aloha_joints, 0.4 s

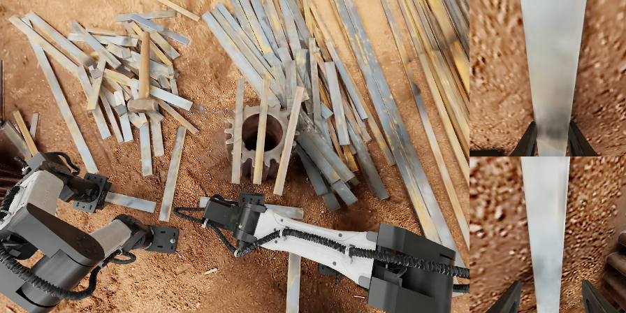R joints 78 102 61 -45 17 -13, 115 -1 25, 30 1 -95, 95 0 30, 62. L joints 54 73 33 -50 0 -30, 102 438 13, 0 0 -100, 99 -11 0, 31. Camera 49 -5 727, 29 9 -95, 12 -99 -6
[0.938, 1.283, 0.582, -0.868, 0.005, -0.527, 0.33, 1.356, 1.775, 1.071, -0.792, 0.295, -0.222, 0.66]

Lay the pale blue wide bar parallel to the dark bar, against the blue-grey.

[0.938, 1.283, 0.582, -0.868, 0.005, -0.527, 0.00, 1.376, 1.769, 1.105, -0.846, 0.288, -0.208, 0.67]
